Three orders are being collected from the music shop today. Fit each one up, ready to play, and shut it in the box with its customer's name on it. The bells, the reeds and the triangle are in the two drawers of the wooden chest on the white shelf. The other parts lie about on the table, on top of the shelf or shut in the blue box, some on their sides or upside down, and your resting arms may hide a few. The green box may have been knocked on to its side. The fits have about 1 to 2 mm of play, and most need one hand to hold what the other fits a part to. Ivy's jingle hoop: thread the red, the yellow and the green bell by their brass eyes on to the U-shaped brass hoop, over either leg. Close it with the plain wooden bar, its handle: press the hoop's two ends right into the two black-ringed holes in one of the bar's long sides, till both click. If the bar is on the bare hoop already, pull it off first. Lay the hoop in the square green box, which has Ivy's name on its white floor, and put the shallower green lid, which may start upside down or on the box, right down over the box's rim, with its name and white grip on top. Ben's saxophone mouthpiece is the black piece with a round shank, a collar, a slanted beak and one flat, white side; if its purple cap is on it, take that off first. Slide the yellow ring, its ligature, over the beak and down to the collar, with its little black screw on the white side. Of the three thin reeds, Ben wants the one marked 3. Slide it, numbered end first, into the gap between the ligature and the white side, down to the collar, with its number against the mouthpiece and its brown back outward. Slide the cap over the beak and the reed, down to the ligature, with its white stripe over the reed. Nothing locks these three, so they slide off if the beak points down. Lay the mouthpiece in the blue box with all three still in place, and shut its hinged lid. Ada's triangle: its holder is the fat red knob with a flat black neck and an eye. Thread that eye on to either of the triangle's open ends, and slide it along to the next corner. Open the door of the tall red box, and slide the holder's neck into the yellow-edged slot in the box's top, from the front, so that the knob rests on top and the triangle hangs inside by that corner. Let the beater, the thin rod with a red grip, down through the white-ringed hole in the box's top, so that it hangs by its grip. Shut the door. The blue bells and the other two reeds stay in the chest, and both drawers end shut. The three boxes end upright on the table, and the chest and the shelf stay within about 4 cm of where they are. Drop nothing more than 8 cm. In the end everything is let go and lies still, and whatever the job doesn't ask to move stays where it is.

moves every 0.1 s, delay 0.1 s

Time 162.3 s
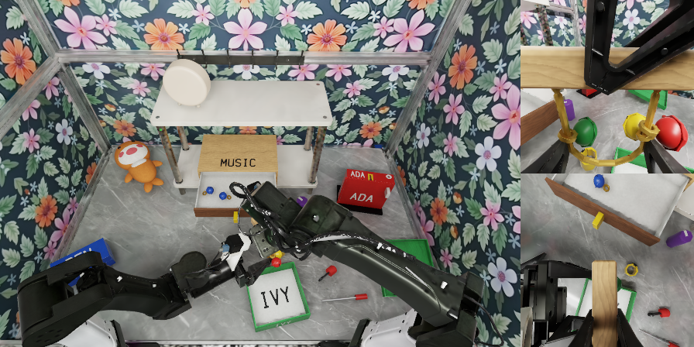C550 R502661343475584547587497550019 L500676340586506550550500413068

R504514498 L500496500
R504516497499501497490 L500495499
R505517496498500497490 L500494499
R506516497498501496490 L500493500501501497490
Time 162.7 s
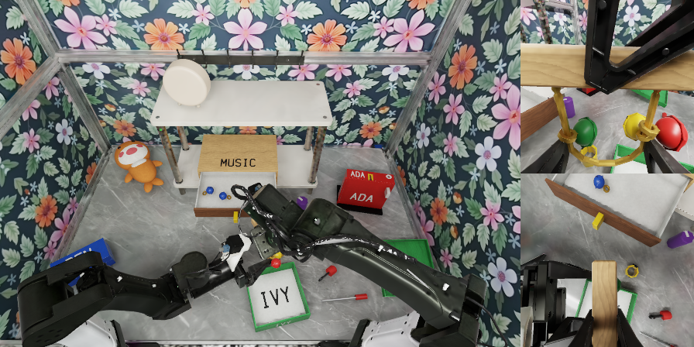C550 R502663343474584548587498550019 L500677341586507550550500413068

R506515496498501496490 L501492500501501497490
R507515496497501496490 L501491500502501497490
R507515496497501496490 L502492499502501497490
R507515496497501495490 L502492499502501497490
R507515496497500495490 L502492499502501497490
